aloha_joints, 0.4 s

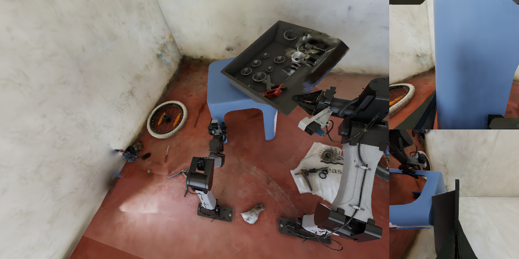R joints -14 93 109 -21 -81 -95, 383 -133 510, 39 92 -2, 1 1 100, 4. L joints -4 107 41 80 -10 3, 483 206 243, 96 10 24, 11 -99 -2, 59. Camera -15 -5 998, 46 37 -81, 18 -93 -32
[-0.071, 1.861, 0.710, 1.400, -0.169, 0.061, 0.64, -0.241, 1.624, 1.904, -0.371, -1.405, -1.657, 0.05]

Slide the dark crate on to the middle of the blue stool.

[-0.071, 1.861, 0.710, 1.400, -0.169, 0.060, 0.45, -0.258, 1.628, 1.904, -0.331, -1.416, -1.610, 0.00]
